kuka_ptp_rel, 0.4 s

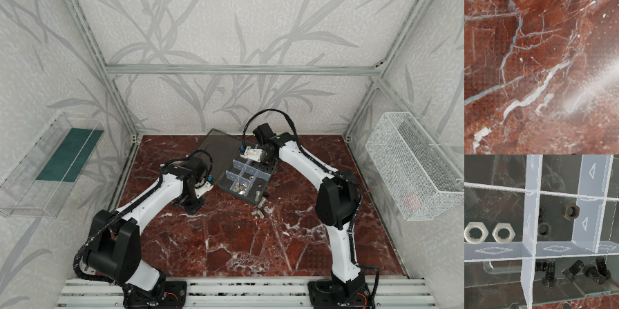R joints 29 125 113 -57 6 -42, 456 -73 121, 37 9 -93, 88 -36 31, 26. L joints -23 88 65 -61 -3 21, 267 205 108, 12 1 -99, -68 -73 -9, 37. Camera -117 51 886, 63 0 -77, 0 -100 0

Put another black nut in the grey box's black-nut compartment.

R: PTP_REL {A1 -9.44, A2 -7.91, A3 -22.97, A4 6.82, A5 -22.75, A6 -14.49}
R: GRIP(25.3)
L: GRIP(37.4)
